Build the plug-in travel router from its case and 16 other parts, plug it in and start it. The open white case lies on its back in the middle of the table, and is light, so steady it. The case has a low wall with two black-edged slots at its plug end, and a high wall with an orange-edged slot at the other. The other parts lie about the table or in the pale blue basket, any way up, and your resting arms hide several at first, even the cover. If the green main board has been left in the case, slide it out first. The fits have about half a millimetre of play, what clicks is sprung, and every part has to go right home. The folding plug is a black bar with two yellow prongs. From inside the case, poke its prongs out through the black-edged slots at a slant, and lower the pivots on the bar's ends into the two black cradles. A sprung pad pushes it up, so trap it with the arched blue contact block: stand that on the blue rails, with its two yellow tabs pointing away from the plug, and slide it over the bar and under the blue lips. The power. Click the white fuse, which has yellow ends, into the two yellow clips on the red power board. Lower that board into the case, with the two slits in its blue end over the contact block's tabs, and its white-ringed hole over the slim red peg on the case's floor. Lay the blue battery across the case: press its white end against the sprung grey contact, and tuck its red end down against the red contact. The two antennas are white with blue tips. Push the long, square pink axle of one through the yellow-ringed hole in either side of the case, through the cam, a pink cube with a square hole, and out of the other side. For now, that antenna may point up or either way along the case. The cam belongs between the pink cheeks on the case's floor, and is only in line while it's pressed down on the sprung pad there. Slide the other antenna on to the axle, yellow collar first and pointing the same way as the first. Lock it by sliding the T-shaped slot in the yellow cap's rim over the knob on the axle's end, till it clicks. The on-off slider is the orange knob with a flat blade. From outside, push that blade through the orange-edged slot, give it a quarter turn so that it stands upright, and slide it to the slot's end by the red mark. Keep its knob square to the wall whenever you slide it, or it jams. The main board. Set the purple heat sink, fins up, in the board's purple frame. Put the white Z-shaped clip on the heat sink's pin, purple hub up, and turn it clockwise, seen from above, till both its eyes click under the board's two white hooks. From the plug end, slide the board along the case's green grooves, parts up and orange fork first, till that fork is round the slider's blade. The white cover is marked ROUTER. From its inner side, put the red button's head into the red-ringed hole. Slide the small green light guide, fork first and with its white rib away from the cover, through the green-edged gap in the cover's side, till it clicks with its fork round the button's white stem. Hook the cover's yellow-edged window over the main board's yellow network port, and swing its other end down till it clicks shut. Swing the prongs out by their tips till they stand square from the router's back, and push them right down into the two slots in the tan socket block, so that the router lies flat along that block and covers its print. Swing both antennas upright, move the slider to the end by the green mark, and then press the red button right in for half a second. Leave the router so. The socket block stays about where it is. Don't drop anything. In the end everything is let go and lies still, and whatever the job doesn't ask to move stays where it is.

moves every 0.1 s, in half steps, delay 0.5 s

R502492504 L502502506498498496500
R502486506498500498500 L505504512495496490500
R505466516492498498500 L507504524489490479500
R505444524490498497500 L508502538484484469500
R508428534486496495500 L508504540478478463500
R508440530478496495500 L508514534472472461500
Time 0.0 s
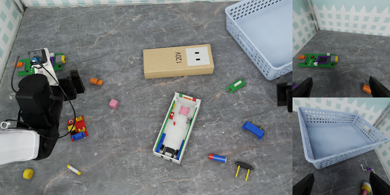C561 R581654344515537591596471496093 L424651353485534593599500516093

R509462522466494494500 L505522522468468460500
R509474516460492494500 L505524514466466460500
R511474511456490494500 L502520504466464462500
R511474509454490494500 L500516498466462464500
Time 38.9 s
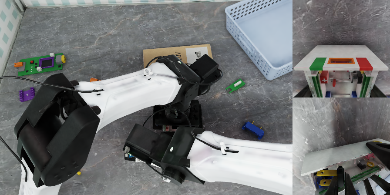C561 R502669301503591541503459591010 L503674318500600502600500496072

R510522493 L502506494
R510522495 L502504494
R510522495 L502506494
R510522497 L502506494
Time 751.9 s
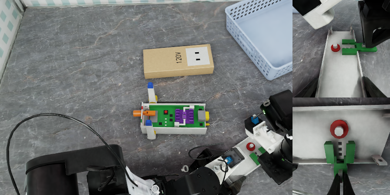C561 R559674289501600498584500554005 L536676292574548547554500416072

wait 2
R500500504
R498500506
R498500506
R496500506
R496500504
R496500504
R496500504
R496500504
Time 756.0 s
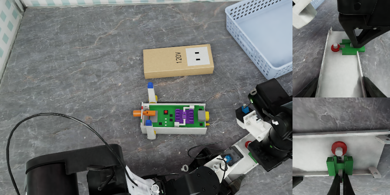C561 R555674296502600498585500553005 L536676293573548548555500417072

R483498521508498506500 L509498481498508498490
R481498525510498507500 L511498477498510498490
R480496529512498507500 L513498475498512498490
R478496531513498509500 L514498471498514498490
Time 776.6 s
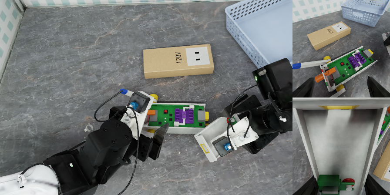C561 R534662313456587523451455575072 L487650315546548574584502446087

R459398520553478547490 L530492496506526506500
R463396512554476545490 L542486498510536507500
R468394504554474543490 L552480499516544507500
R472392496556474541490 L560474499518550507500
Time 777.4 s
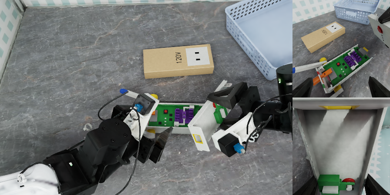C561 R523646317423551537468418547072 L490650314553549570578505437091

R494404454560470529490 L558456491534554500500
R495410450559470525490 L556454491536554498500
R498424460551476519490 L551452489538552496500
R500438468543480516490 L548452489538552496500
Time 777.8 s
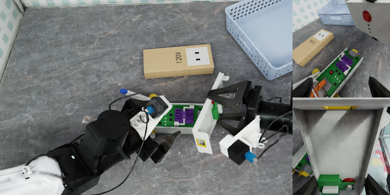C561 R521637315412530535479406527072 L496648313566546560561514422091

R501454480531488510490 L545452488540550496500
R501466488523494509490 L543452488542550494500
R502472494518498505490 L539454486544550492500
R502476498516500505490 L533458486544548492500
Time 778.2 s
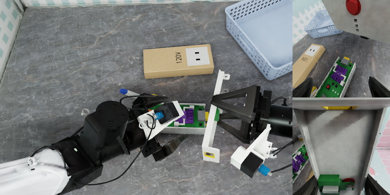C561 R520627308405513527488401504072 L502645312578540548540526412091

R502476500514500505490 L529456484544548490500
R502478500514502505490 L527454485546546490500
R502480500510502503490 L525454483545546488500
R502486502508502502490 L523458481545544488500
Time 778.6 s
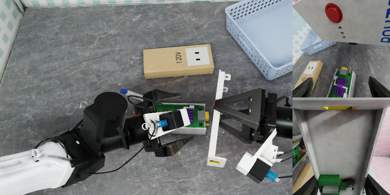C561 R520624305403506522492400494072 L507640310588533535521541411091

R502490504 L519462481545544488500
R500496504 L515462481547542487500
L511464481547542485500
L507466482547542485500
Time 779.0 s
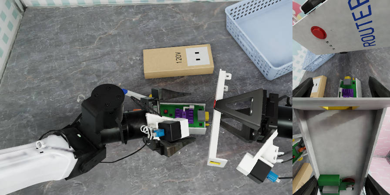C561 R520622305402504521493401490072 L510636308594525522504557418091

L505470480547540485500
L501472480547540483500
L499474480547538483500
L495478480547538481500
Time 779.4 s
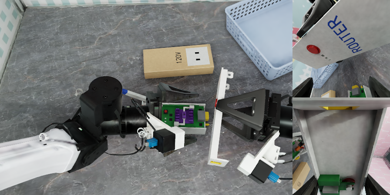C561 R520621305402503522494401488072 L511632306598517508493573432091

L493478480547538481500
L491480480545538482500
L489482483545536482500
L485486483545536480500
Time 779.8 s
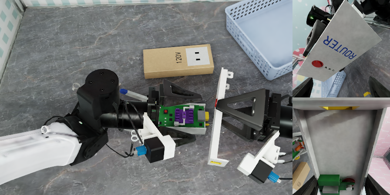C561 R520621305402503522494401488072 L511628303599510494488586451091

L483490481545536480500
L481492481543536480500
L483492481541532480500
L487496483537530482500
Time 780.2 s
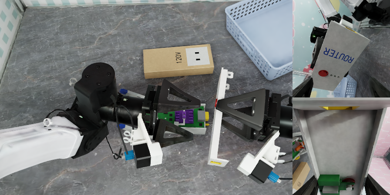C561 R520621305402503522494401488072 L510625301598505480490596473091

L497500484525522487500
L507504488514516493500
L513508489504512498500
L516506491502508500500
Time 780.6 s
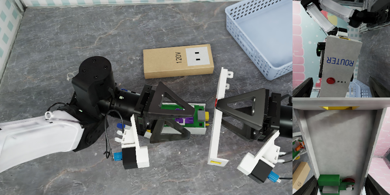C561 R520621305402503522494401488072 L507623298594501466497600497091

L516504493500508500500
L516504497
L516504501
L514506503
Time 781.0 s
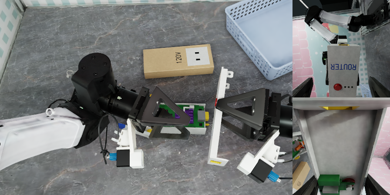C561 R520621305403503522494401487072 L506622296591500458505599511091

L510504505494502502500
L508504508494500504500
L508506508494500504500
L508506508492500504500
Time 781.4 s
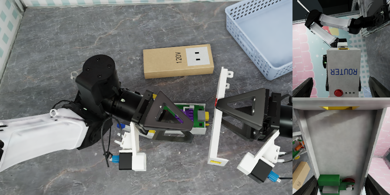C561 R520621305403503522494401487072 L508622294590500456506599513091

L506506506494502504500
L504508502494500504500
hold
hold
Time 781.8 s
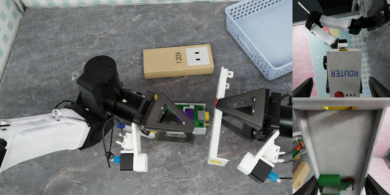C561 R520621305403503522494401487072 L508622294589500455507599514091

hold
hold
hold
hold
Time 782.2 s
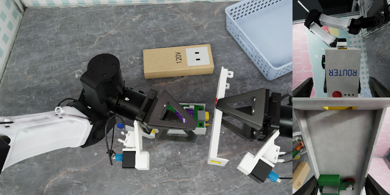C561 R520621305403503522494401487072 L509623294589500455506599512091

L506500498
L512500493
L521500487
L525502487
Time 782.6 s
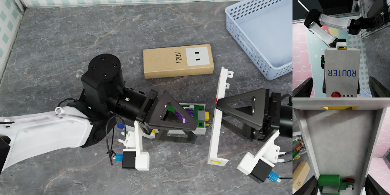C561 R520621305403503522494401487072 L509623294589500454505599511091

L525502489
L524502495
L520500499
L520496499
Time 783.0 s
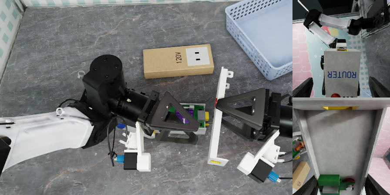C561 R520621305403503522494401487072 L510623293589501454505599511091

L516496501
L518494499
L518496499
L514496499
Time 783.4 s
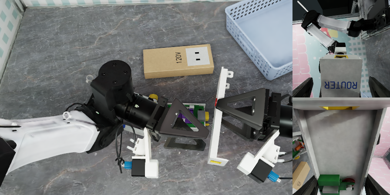C561 R520621305403503522494401487072 L514624290589501454505599511091

L508496504
L504496506
L504496506
L504496504
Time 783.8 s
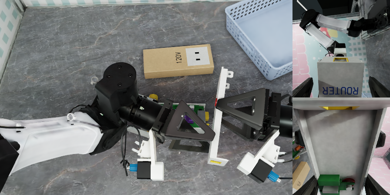C561 R520621305403503522494401487072 L516624289589501454504599511091

L502496504
L502496504
hold
hold
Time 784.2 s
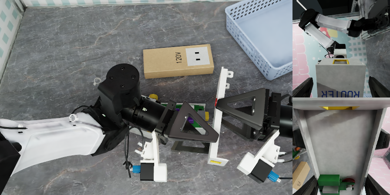C561 R520621305403503522494401487072 L517624289589501454504599511091

hold
hold
hold
L500502500500500500492
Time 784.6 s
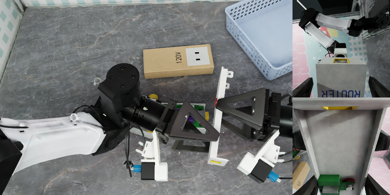C561 R520621305403503522494401487072 L518623289589501455505599511091

L500502500500500500492
L500502500500500500484
L498500500500500500484
L498500498500500500484
L498500498500500500484
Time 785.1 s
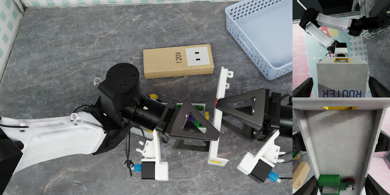C561 R520621305403503522494401487072 L518623290589500455505599511090

L500500498500500500492
L498500498500500500492
L498500498500500500492
hold
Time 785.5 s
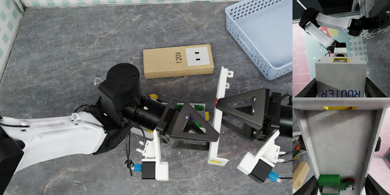C561 R520620305403503522494401487072 L518623290589500455505599511072

hold
hold
hold
hold
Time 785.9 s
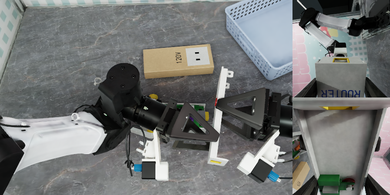C561 R520620305403503522494401487072 L518623290589500455505599511072

R500502500498500500520
R500502500498500500520
R500502500498500500515
hold
R504502500
R508502500
R528502493
R547502487
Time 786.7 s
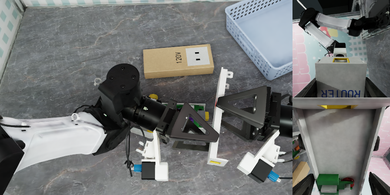C561 R520620305403503522494401487090 L518624290589501455505599511072

R559506485492498500500
R557516479484494501500
R541530488466496502500
R528536497454498504500
R520536507446500505500
R521532517442504507500
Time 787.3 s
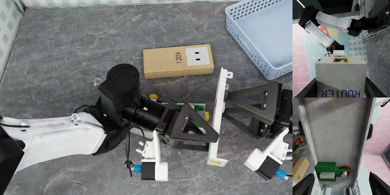C561 R525618307404502526494401485091 L518624289589501455505599511072

R521530523438508509492 L503496514496496502490
R521532521436508509492 L507494526492492506490
R521534521437510511484 L517488549483484513490
R523532521437510511484 L524480573475478517490
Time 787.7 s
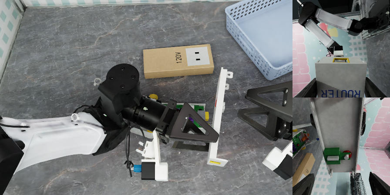C561 R533620308404504529494400496091 L518624289589501455505599511072

R523534517437512511484 L527478593469470522490
R523534517435512512484 L527484597463468526490
R523536515435514514484 L525498597458468530490
R523540515435514514484 L523506597456468532490
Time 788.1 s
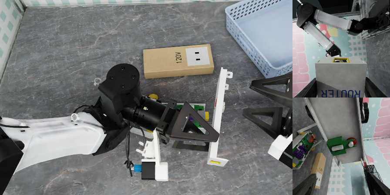C561 R537624312406509533498402521081 L518624290590501456503600509072

R521540511435514514484 L519516597454466535490
R521538511435514516484 L517524595452466535490
R518536507437514515484 L513530591452466535490
R518538505435512516484 L511532588452466533490
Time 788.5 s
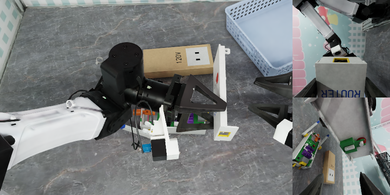C561 R540627316408514536504411545057 L521618302595503468496600498072

R516538503435512516484 L506534584452466533490
R516538501435512516485 L504534582452466533490
R514540495435512518488 L502536578454468533490
R512540493435512518491 L500538574454468533490
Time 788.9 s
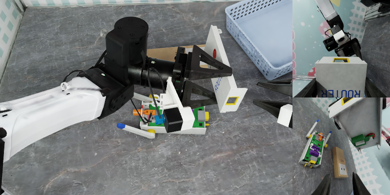C561 R544632319410519539513426566033 L524615315598511482485597479072

R510538491435512518494 L498544566454468533490
R510536491435512518500 L495548560454468535490
R507536490435512518500 L497552550454468535490
R505538486435510518500 L498552544454470535490
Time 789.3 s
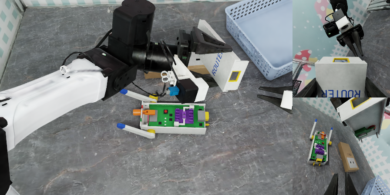C561 R547636322411524539521446582009 L525616327597522495478588458072

R503538482433510518500 L496556536454470535490
R501536482433510518500 L496560530456470536490
R497534478433510518500 L495564522456470538490
R495534476435508518500 L493566516458472538490
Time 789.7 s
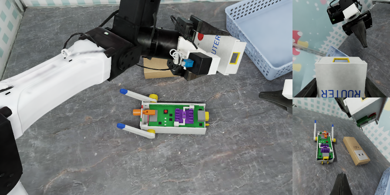C561 R549641322412529537529471591000 L525617336594535505475575439072

R493534474433508518500 L496568504458474540490
R491534472433508518500 L496572494458474540490
R488532471433506516500 L495574484460474542490
R488532469433506516500 L493578476460474544490
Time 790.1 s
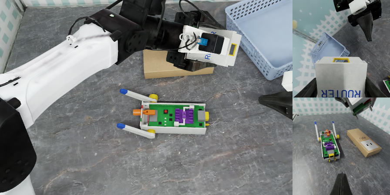C561 R550646322412534533535498594000 L525622342586550511476558422072

R486530469433506516500 L490578468465476548490
R484530463433506516500 L488578463467476550490
R480528461431504514500 L484578455469478552490
R480526461431504514500 L481578449469478554490
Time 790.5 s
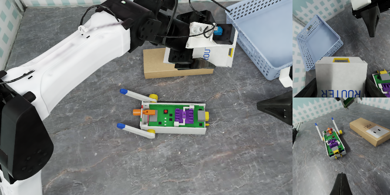C561 R550651320411537528538525589000 L524627343575566512479540411072

R480524461431504512500 L475576443473478556490
R480522457431504512500 L471576437475480557490
R480520457431502512500 L465572436479482555490
R480518459434502510500 L465564444485484551490
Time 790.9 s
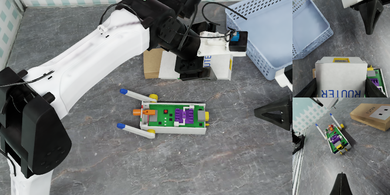C561 R549656318410540520539549578000 L525635339558581509483523404072

R482512463444502509500 L466554458488486543490
R482510461446502507500 L471550474492490532490
R484508463448502507500 L475548485493492524490
R484508465450502507500 L479550487493494520490
